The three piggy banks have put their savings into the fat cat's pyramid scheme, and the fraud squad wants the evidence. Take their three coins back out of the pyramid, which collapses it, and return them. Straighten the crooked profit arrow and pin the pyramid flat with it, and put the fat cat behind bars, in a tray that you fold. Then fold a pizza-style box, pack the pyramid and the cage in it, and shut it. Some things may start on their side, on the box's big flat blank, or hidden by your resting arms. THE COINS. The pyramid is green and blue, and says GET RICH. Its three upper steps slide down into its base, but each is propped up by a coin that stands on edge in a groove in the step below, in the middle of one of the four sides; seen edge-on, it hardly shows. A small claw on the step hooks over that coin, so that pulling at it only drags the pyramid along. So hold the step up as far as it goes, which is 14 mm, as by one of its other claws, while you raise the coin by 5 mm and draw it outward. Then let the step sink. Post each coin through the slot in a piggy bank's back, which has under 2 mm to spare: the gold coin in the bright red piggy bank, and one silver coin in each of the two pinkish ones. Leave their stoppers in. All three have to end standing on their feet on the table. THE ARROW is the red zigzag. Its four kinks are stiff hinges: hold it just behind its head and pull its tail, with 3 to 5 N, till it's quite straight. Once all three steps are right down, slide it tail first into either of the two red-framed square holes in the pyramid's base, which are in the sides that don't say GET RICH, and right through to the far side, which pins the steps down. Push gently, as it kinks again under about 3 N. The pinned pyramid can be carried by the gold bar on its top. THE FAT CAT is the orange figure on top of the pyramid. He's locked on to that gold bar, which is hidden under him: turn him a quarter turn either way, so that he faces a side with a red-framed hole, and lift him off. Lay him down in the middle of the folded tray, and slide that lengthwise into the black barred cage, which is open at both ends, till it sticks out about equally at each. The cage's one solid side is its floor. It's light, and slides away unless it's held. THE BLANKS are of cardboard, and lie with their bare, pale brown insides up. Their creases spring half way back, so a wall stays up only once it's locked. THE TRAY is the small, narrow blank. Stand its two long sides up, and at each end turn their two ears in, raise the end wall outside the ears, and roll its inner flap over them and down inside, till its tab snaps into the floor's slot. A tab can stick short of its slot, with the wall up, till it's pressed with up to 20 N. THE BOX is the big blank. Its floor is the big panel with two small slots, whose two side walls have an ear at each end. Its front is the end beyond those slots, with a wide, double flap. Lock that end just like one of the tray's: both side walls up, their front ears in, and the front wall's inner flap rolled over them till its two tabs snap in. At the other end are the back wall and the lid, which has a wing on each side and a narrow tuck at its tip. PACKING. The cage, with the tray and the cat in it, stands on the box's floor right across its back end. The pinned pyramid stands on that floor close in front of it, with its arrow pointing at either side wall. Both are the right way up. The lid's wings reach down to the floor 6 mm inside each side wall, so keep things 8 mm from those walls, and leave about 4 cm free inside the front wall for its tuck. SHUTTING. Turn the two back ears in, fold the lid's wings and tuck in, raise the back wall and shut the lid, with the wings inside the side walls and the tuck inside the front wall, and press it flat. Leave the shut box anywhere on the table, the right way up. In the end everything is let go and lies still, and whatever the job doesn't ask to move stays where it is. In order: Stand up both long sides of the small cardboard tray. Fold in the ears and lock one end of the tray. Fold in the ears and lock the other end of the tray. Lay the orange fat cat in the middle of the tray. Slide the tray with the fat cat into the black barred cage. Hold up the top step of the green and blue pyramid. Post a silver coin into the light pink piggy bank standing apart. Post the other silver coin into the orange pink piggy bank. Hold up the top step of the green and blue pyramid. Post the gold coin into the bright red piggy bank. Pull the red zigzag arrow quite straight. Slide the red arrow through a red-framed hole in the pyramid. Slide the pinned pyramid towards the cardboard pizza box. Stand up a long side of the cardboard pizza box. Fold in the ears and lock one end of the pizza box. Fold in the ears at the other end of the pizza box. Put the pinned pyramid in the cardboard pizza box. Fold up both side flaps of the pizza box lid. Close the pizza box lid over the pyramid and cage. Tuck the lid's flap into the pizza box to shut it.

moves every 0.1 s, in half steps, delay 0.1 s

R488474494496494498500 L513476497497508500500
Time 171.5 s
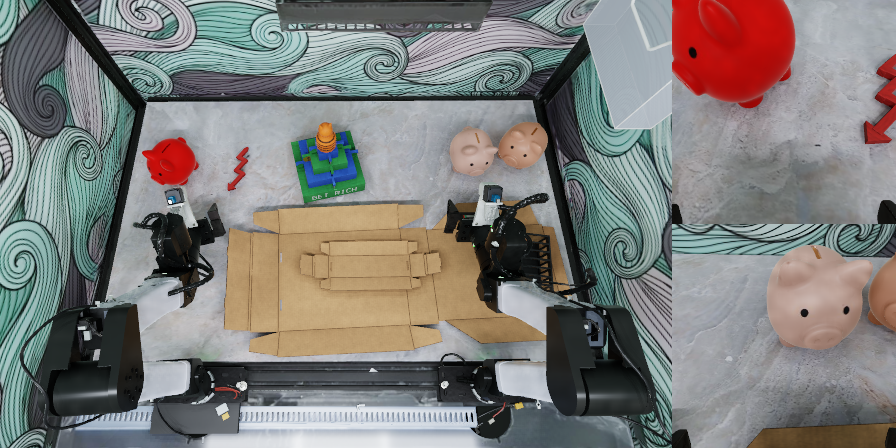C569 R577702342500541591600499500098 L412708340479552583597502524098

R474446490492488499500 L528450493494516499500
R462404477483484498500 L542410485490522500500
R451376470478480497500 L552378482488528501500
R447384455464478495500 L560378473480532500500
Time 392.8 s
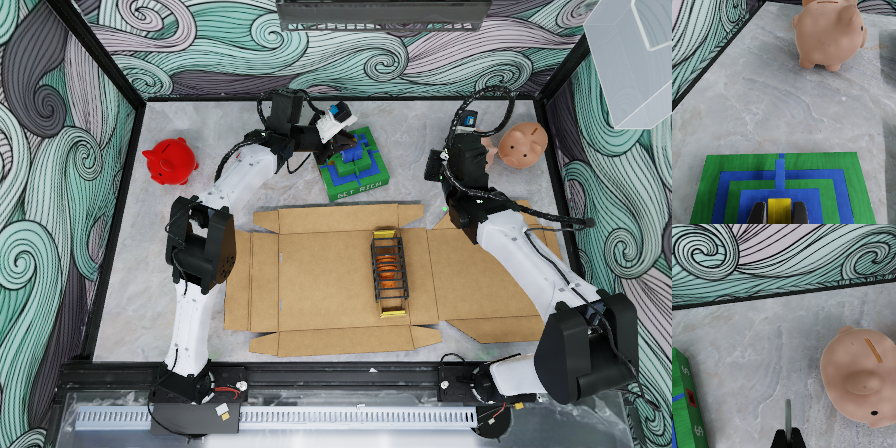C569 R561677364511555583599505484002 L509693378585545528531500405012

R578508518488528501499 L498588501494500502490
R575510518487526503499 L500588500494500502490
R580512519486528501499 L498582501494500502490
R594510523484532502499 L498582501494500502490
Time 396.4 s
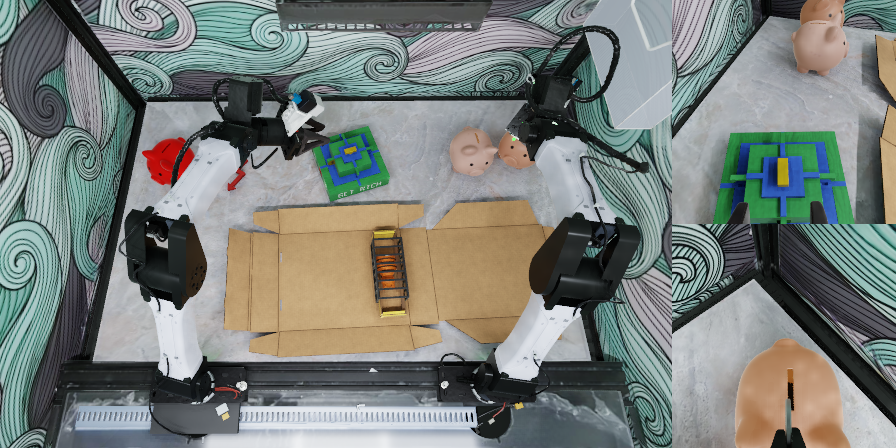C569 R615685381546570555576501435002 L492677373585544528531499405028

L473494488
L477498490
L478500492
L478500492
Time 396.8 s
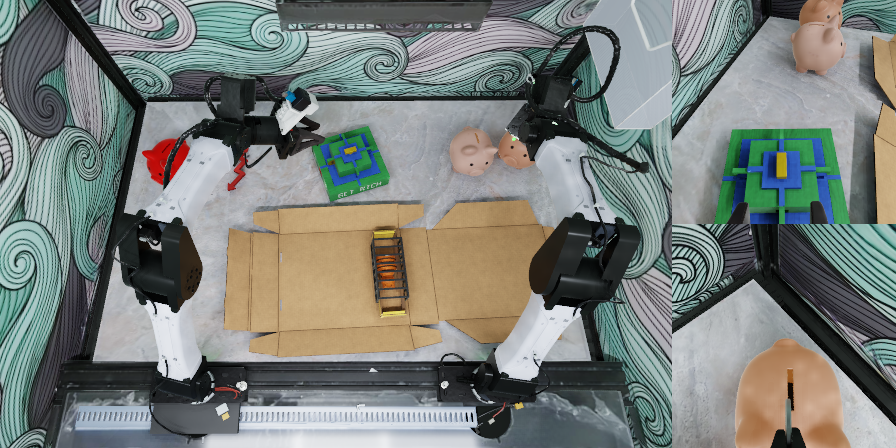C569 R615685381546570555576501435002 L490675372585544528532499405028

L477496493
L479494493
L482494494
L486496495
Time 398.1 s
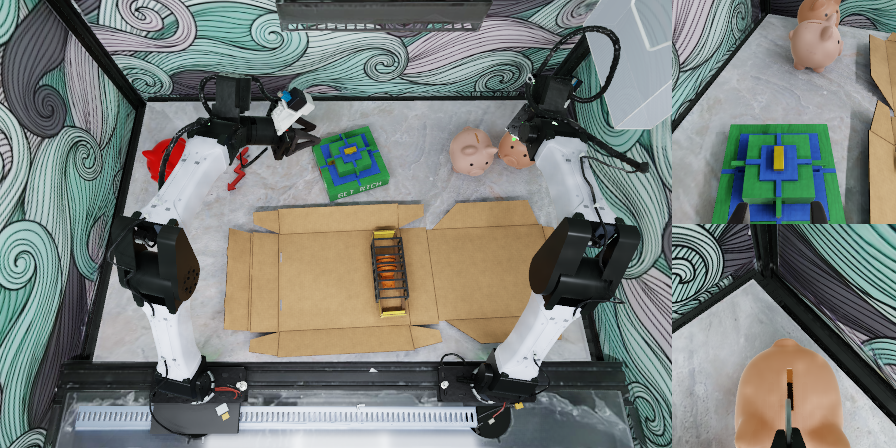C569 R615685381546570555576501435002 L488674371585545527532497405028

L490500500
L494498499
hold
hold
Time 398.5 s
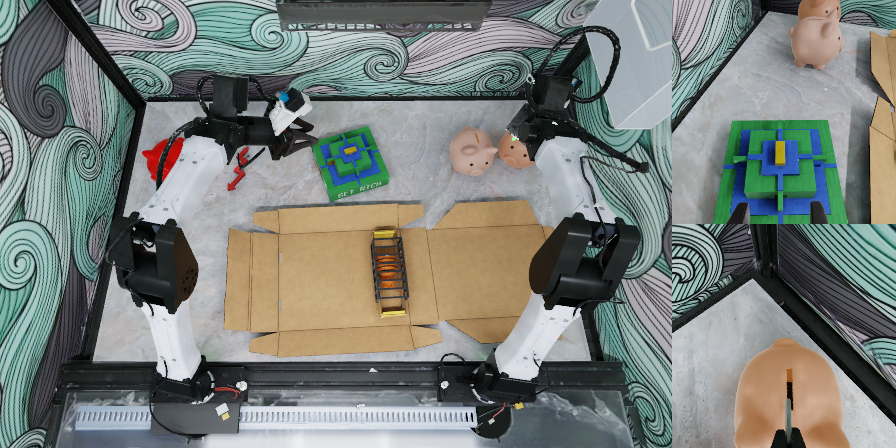C569 R615686381546570555576501435002 L486674371585546527532498405028

hold
R504504505
R509508511500498500499
R510514513
R514518515
R514522517
R512526519
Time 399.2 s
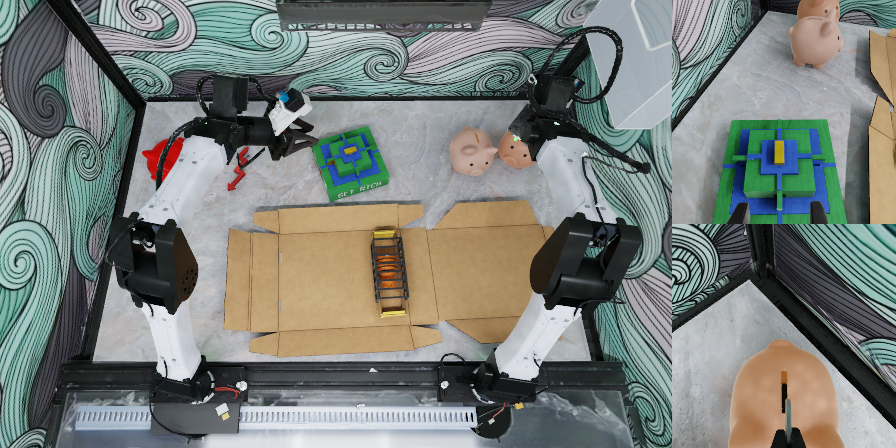C569 R617686381547570554575501434002 L486674371585546527531498405028

R508522519
R506520521
R506520521500494500499
R503518520500494500499
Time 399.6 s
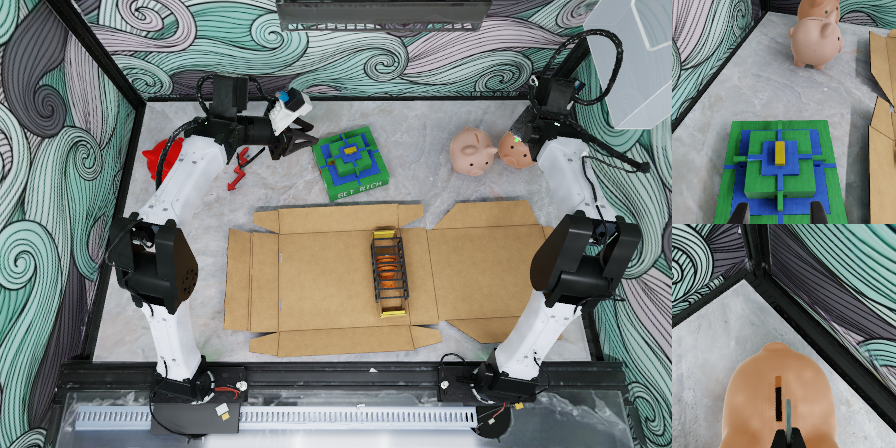C569 R618688381547570554575501433002 L486674371585546527531498405028

R502516519500494500499
R500510520502494499499
R500506520503494500499
R500506520503494500499
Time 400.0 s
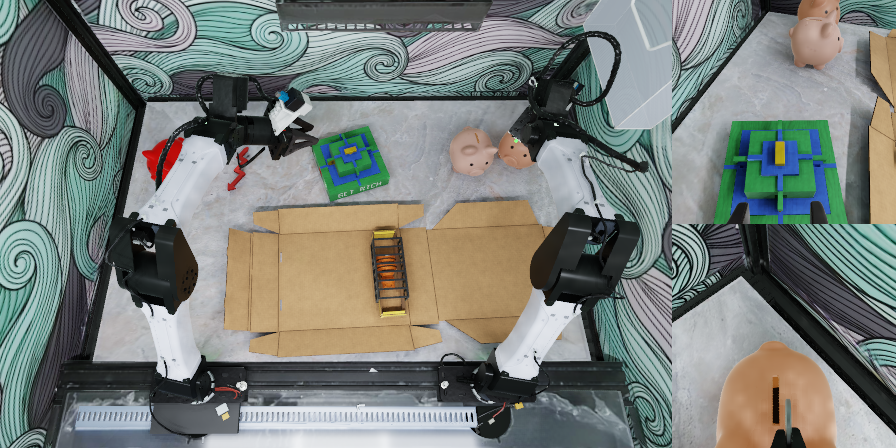C569 R618689382547570553575500434002 L486674371585546527531498405028

R499506518503494500499
R499506518503494500499
R499506518503494500499
R499508518
R499508518
R499506516
R500504513
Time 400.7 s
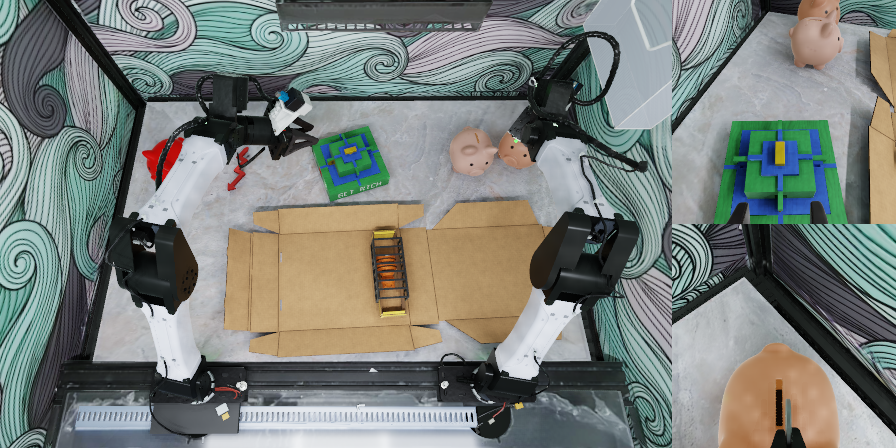C569 R618690382547570554576500434002 L486674371585546527531498405028

R500502513
R500502513
R501502512
R501502512
R501502512
R500502513
R500502513
R499502511
R500500510
R500498510
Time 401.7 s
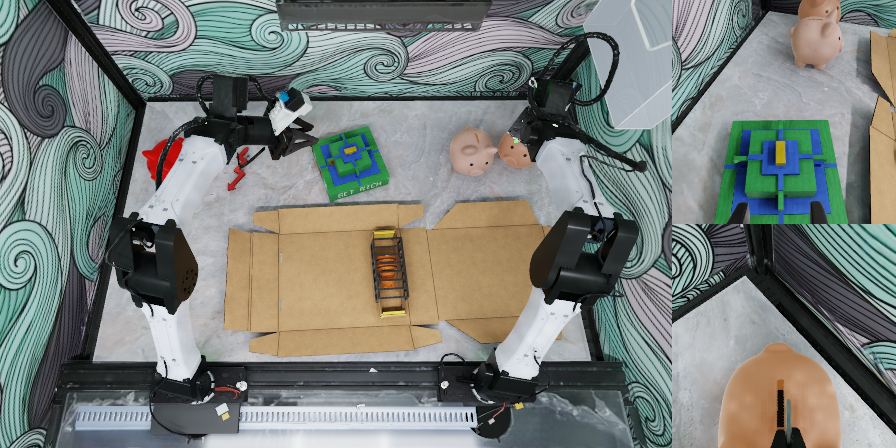C569 R618690383546570554576500435002 L486674371585546527532498405028

R500498510
R500498510
R500498510
R499498511
R497498512502496503499
R497498512
R496500511
R499502508
R499502508
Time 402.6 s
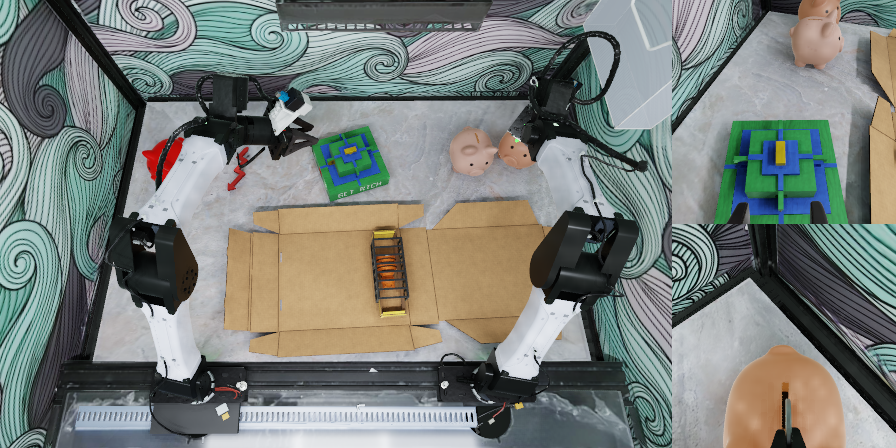C569 R618690383545570555576501436002 L486674371585546527532498405028

R499502508
R499502508
R499502508
R501502507
R499500506
R499500506
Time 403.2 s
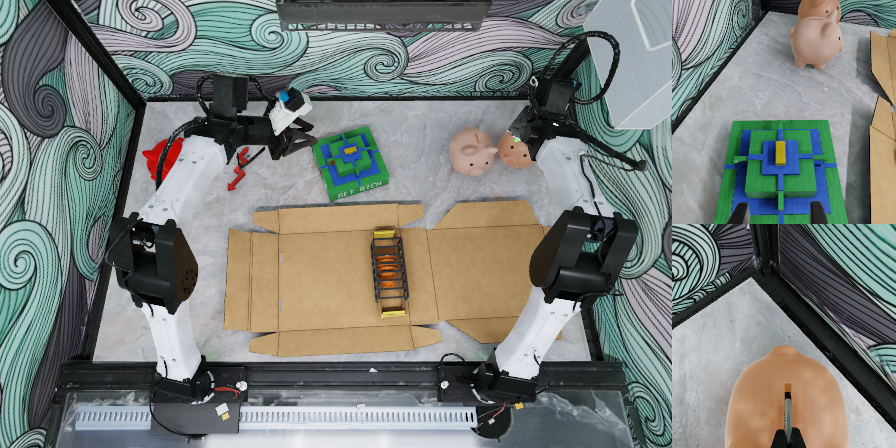C569 R618690384545570555577502436002 L486674371585546527532498405028

R501500504
R501500504
R501500504
R499500506
R499500506
R499500506
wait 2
R500512503
R500522500
R502528499
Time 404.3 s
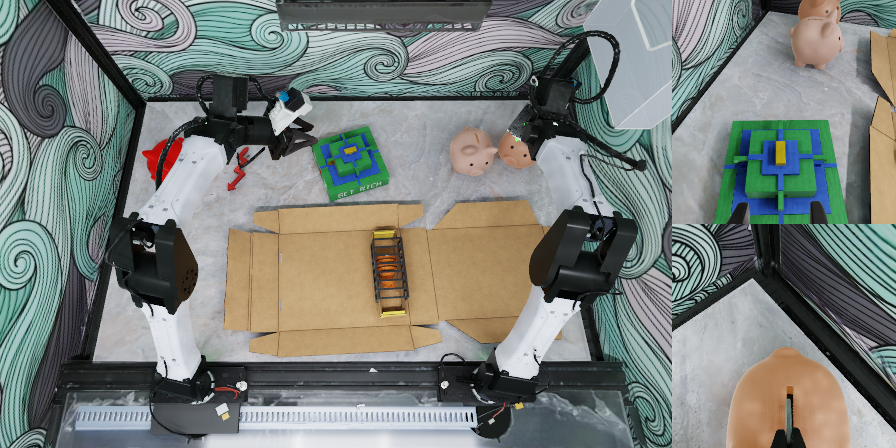C569 R618690385545570556577502436002 L486674371585546527532498405028

R500530497497500500499
R502534496
R503534498
R504534499
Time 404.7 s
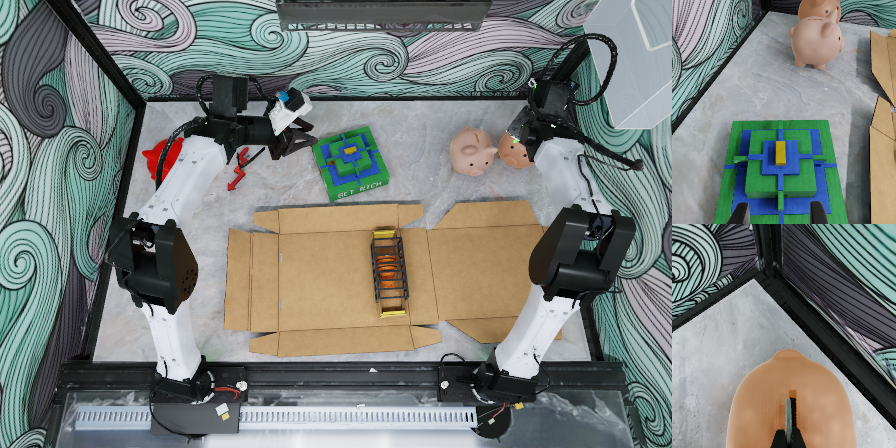C569 R618692385545569557577503436002 L486674371585546527532498405028

R505536496
R504530495
R502526493494500502499
R501524492493500501499
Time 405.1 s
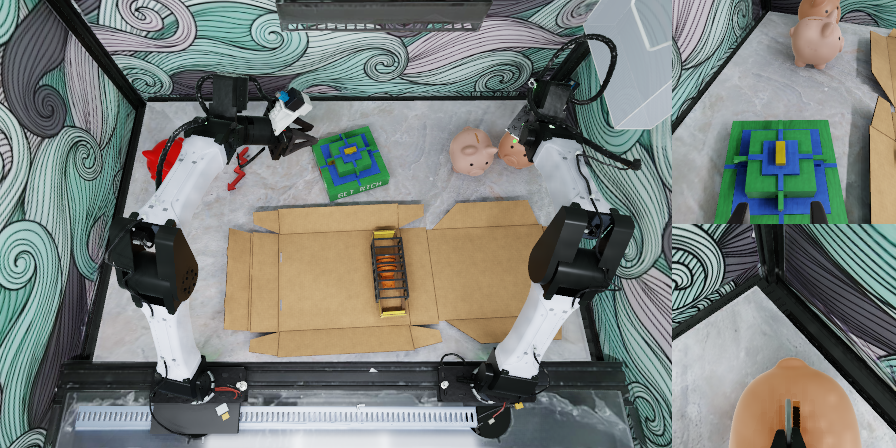C569 R619692387545568558577503436002 L486674371585546527532498405028

R500524490493500501499
R500524490493500501499
R500526490493500501499
R500524490493500501499
R500524490493500501499
R500524490493500501499
R500524490494500502499
R500526490494500502499
R500524490494500502499
R500524490493500501499
R500524490493502501499
R500524490493502501499
R500524490493502501499
R500524490491502502499
R500524490493502501499
R500524490494500502499
R500524490491500502499
R499524488491500502499
R499524488491502502499
R499524488491502502499
R499524488491502502499
R499524488491502502499
R499524488491500502499
R500524490491500502499
R501504484493502501499
R501486479492504499499
R500482480492504499499
R501478484493502501499
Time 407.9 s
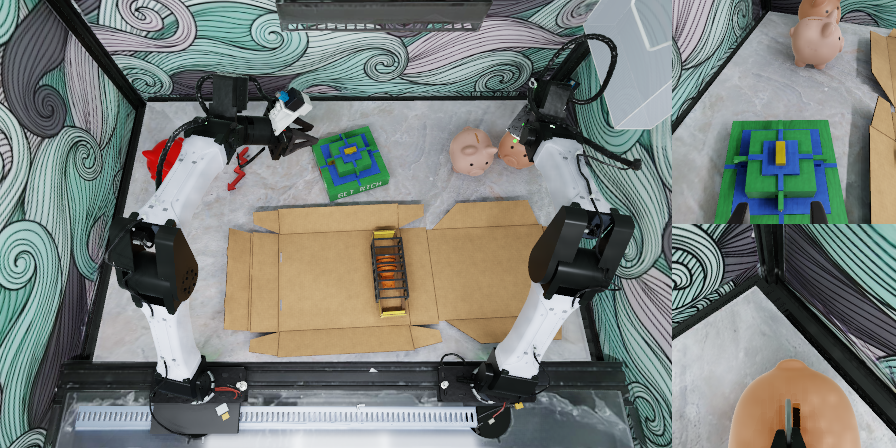C569 R619692386545568557577502436002 L486674371585546527532498405028

R499480488
R499480493
R499480496
R500482497
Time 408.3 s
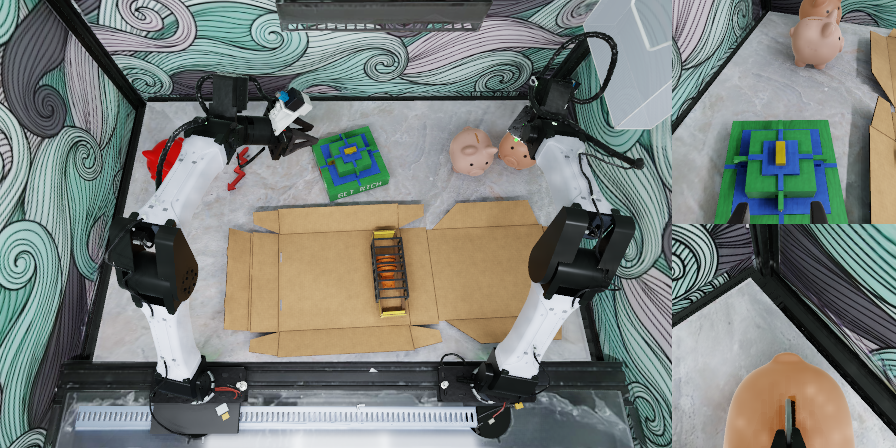C569 R619692385545571555577500436002 L486674371585546527532498405028

R500482497
R500480497
R500480497
R500482497
R500480497
R500480497
R500480497
R500480497
R500480497
R500482497
R502482499
R502482499
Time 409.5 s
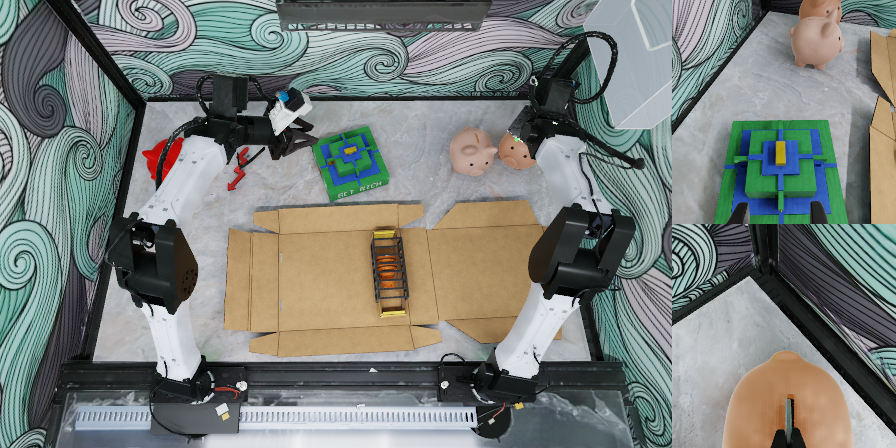C569 R619692385545571554577500436002 L486674371585546527532498405029

R500482500
R500482500
R500482500
R500482500
R500482500
R500482500
R500484500
R500484500
R500484500
R503490500
R504496499
R504506499
R504514499
R503520500
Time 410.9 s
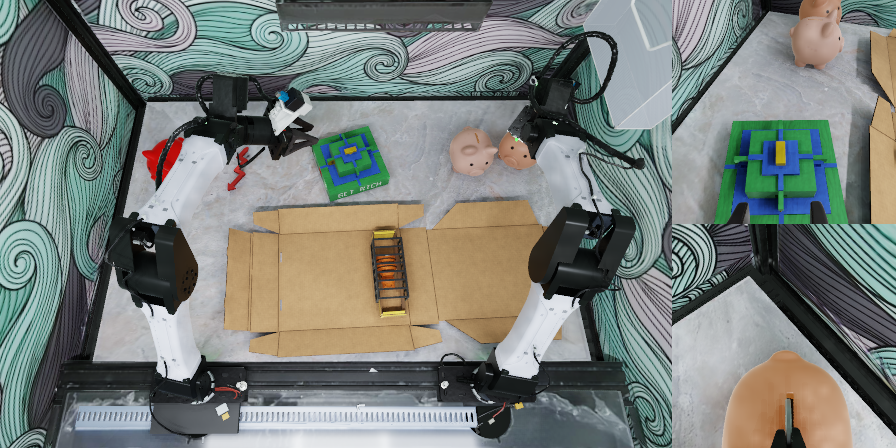C569 R619692385545571554577500436002 L486674371585546527532498405029

R503522500
R505514506
R505514509
R505506506
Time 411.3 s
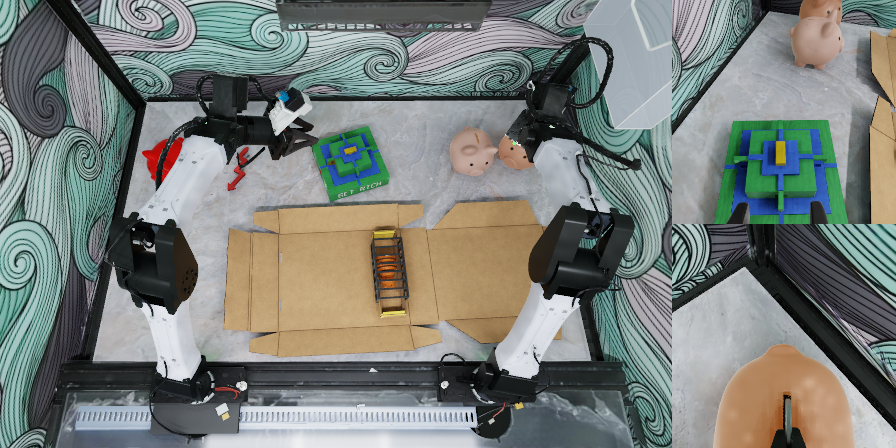C569 R619695384545571554577499436002 L486674371585546527532498405029

R504498505
R504498505
R504498505
R502498503
R504498505
R504498505
R504498505
R504498505
R504498505
R502498503
R502498503
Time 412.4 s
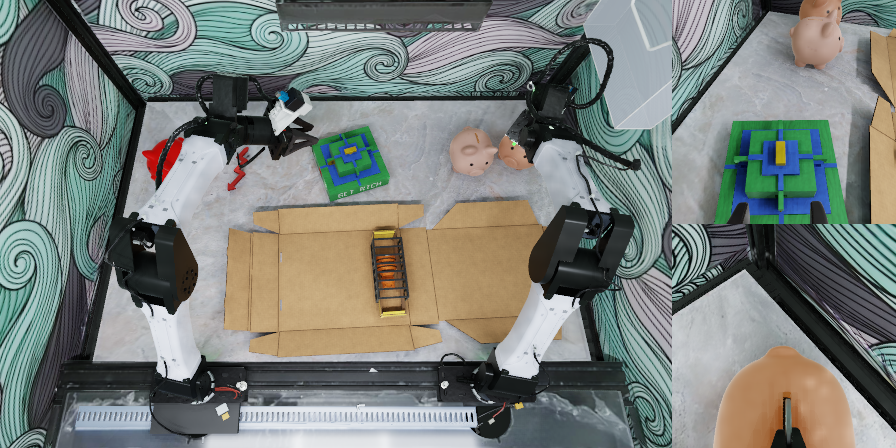C569 R619695384545571554577500436002 L486674371585546527532498405029

hold
hold
hold
R500498503503500500514 L480506498503502498500
R500498503502500499507 L461510492506502495500
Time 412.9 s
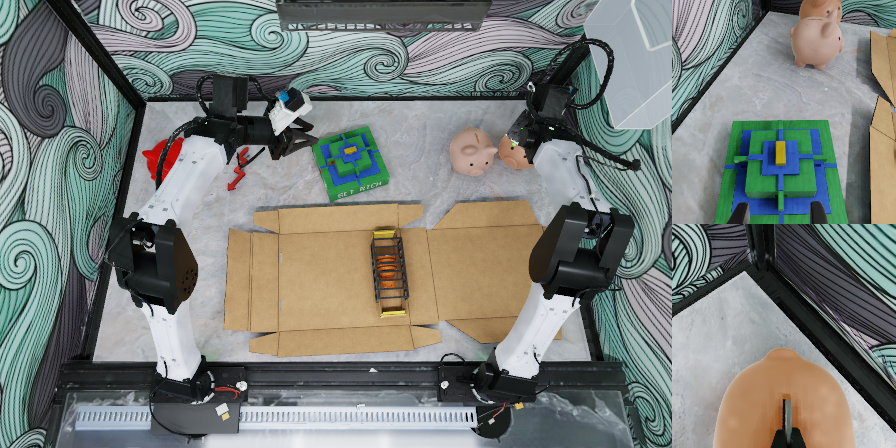C569 R620695384546570555577500436004 L486674371585546527532499405029

R498498501500500500505 L440508481504502492493
L423504473501502489493
L438496475503504490494
L457496478504508489500
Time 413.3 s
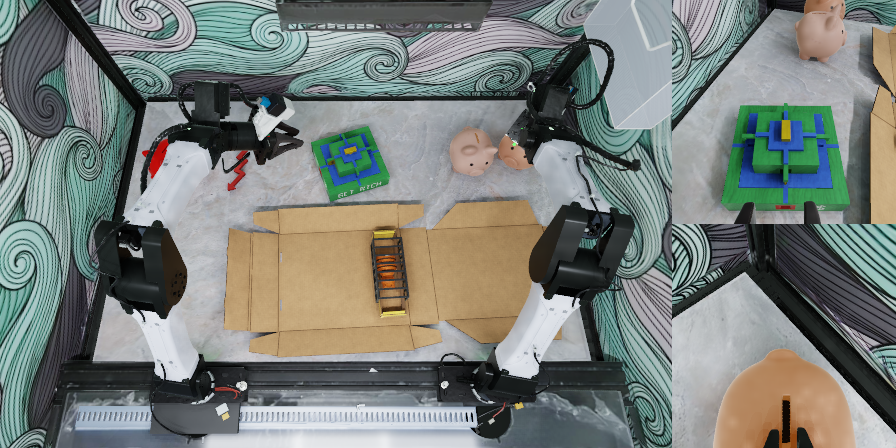C569 R620695384546570555577500436008 L475675369585544530534498406021

R483482485 L484500479502508493500
R467466470500500503500 L497508480501508494500
R435444459501492502506 L504510482499508496500
R406422457506482501506 L505506486499506496500
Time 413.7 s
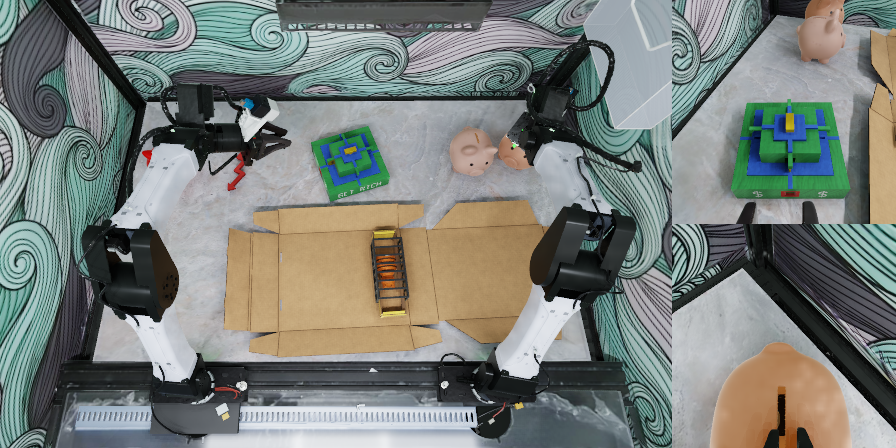C569 R619694382545571554576500435009 L472674369586542530533500406021

R367418472513468500511 L504504489498506497500
R348428484517458499509 L504506489498504497500
R343448488517454499513 L504506489498504497500
R346460488516454498509 L504506489498504497500
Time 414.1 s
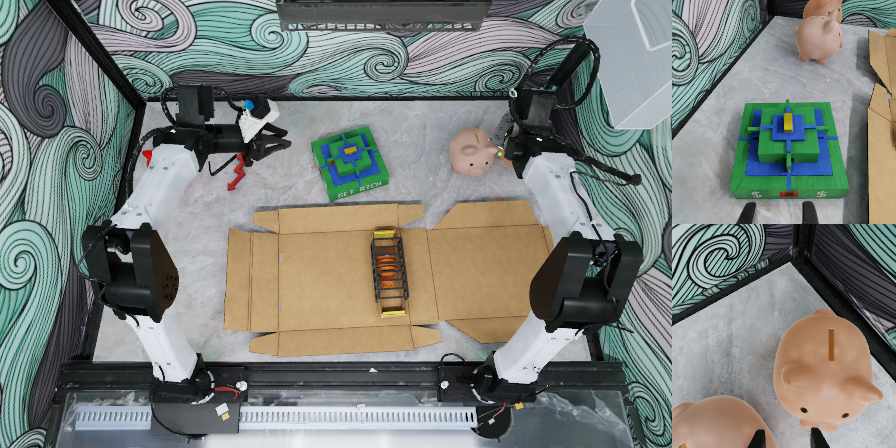C569 R600683376537568564585504447023 L472674368586541530533500405021

R351464487515454496513 L504506489498504497500
R352462489516454495509 L503506490498504497500
R353466487518454496511 L503506490
R352472486518456496507 L501504492
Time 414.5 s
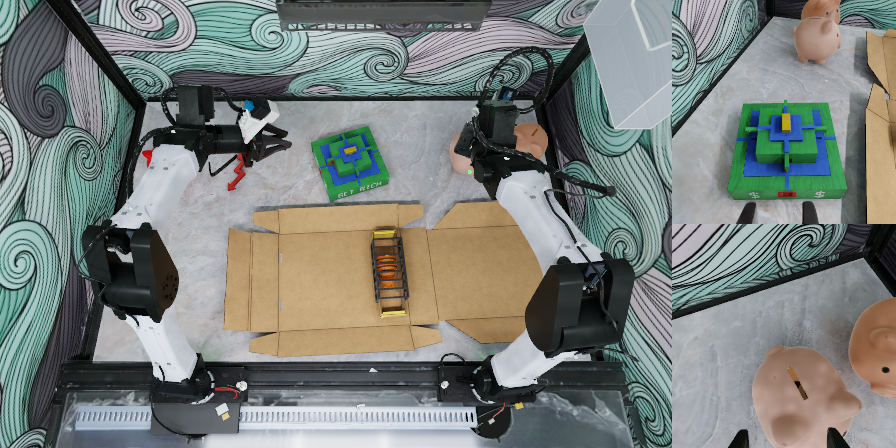C569 R574679373520563575595505470041 L472674368587541529532499405021

R352482486518456496500 L502504493
R352488486518456496500 L501504494
R352496486518454496500 L501504494
R351500487519454498500 L501504494
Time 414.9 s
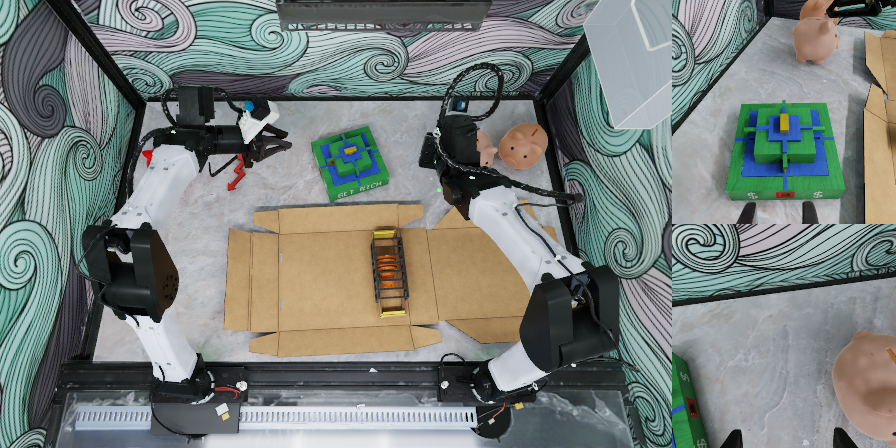C569 R551681369505559580600504491045 L472674368587541529532499405021

R348504487520454500500 L501504494
R343510488520454500500 L501502494
R343522488519454498500 L501502494
R345536489518454496500 L501502494
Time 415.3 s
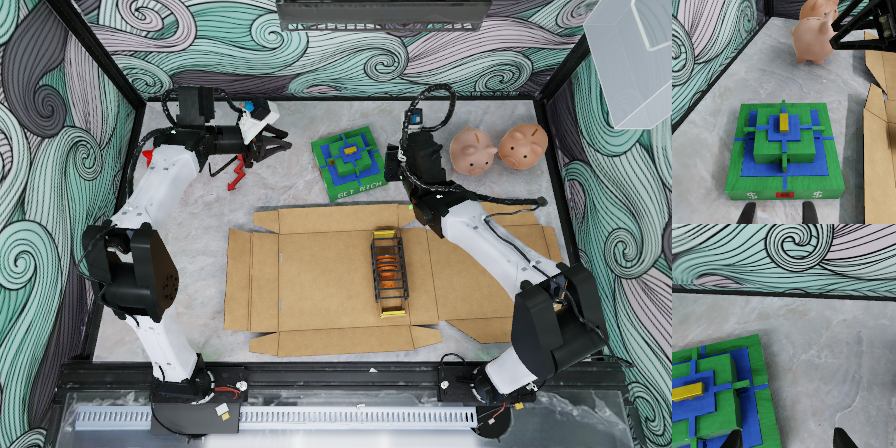C569 R528681367486552584599504514045 L473674367587541529532499405021

R375552506512462496500 L501502494
R403556522510472497500 L502502496
R437552536507482499500 L502502496
R454536546508488501500 L501502494
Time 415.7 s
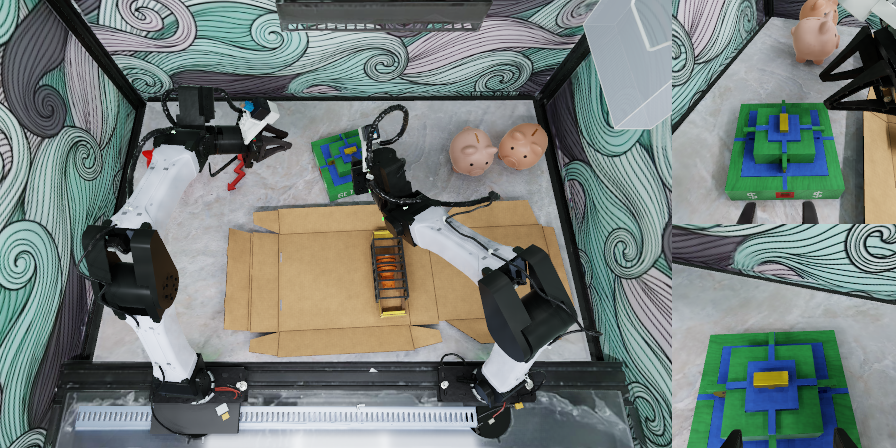C569 R513693367475552582596501528045 L473674367587541529532499405021

R465512543511492504500 L501502494
R470500536511492504500 L501502494
R478494524508494504500 L501502494
R482494516507494502500 L501504494
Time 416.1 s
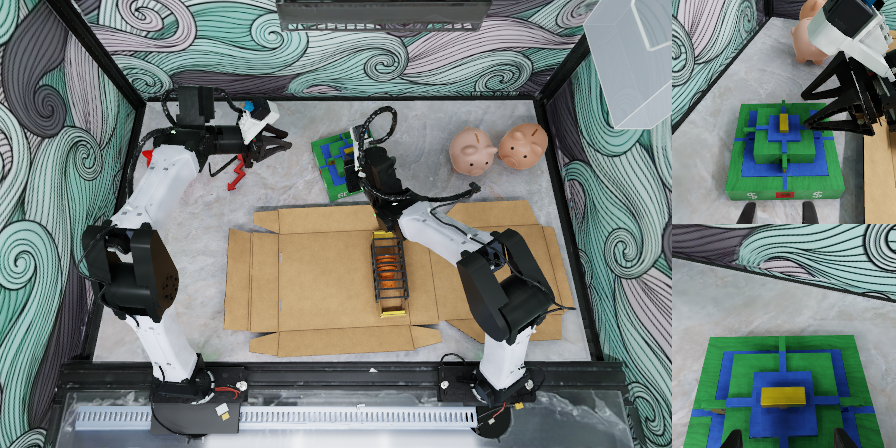C569 R510696371473550583595501530045 L473674367587541529532499405021

R487494513506494501500 L501504494
R487498510506494501500 L502502496
R489498511503496500500
R489500511
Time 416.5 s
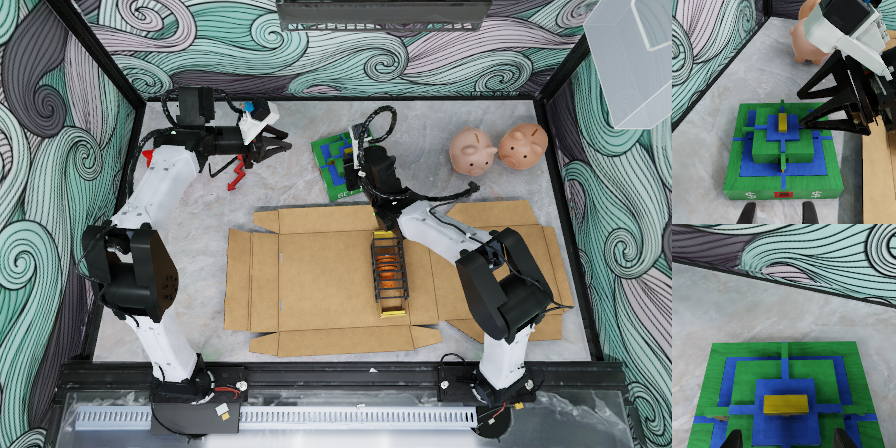C569 R509695371473549583595501530045 L473674367587541528531499405021

R489500509
R489504509
R491506507
R491506507
R491506507
R491504507
R491506507
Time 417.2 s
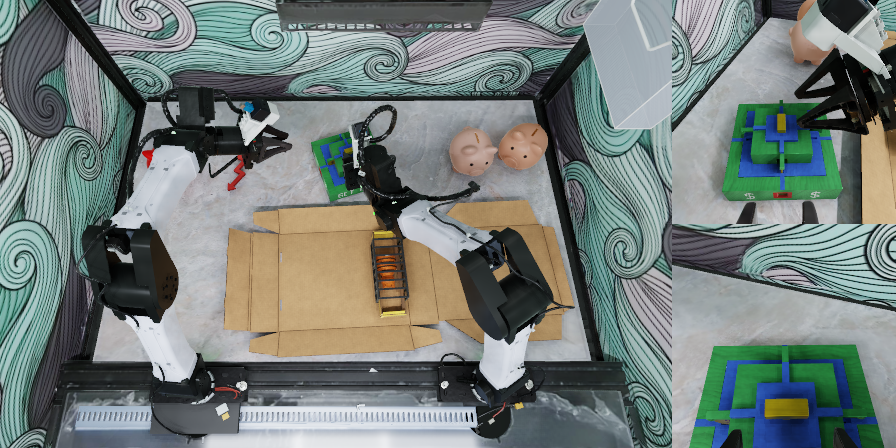C569 R509695372473548583595501530045 L473674367587540528531499405021

R491504507
R492504506
R492502506
R492502506
R492502506
R492502506
R491504505
R492504503
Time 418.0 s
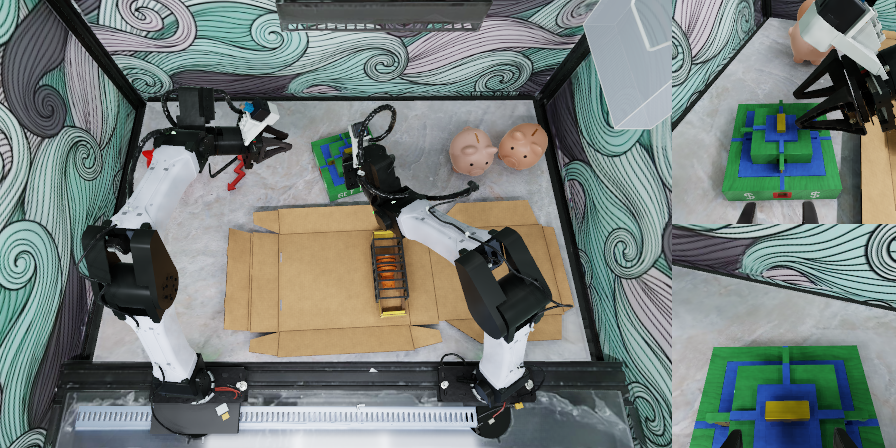C569 R509695372473548583595501531045 L473674367587540528531499405021

R494504505
R495500504
R495500504
R495500504
R495506509
R497512515
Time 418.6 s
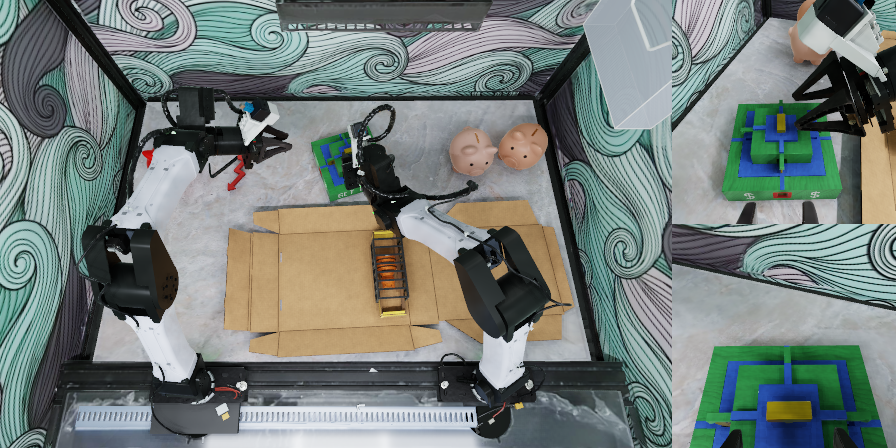C569 R509695372472548583595501531045 L473674367587540528531499405021

R494520522
R496522524
R493518523
R492510516
